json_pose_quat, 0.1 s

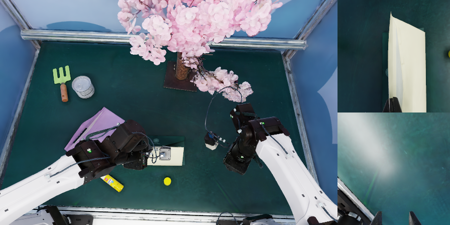R 202 -243 111, -12 6 -99, 84 -52 -13, 31. L 234 25 138, 35 -46 -81, -92 -2 -38, 1. Camera 41 -32 843, 42 0 -91, 4 -100 2
{"right": {"position": [0.202, -0.243, 0.111], "rotation": [0.056, -0.871, -0.486, 0.039], "gripper": 0.031}, "left": {"position": [0.234, 0.025, 0.138], "rotation": [0.031, 0.647, -0.698, 0.303], "gripper": 0.001}}

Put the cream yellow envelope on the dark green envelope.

{"right": {"gripper": 0.030}, "left": {"position": [0.261, 0.018, 0.122], "rotation": [0.035, 0.634, -0.706, 0.312], "gripper": 0.000}}
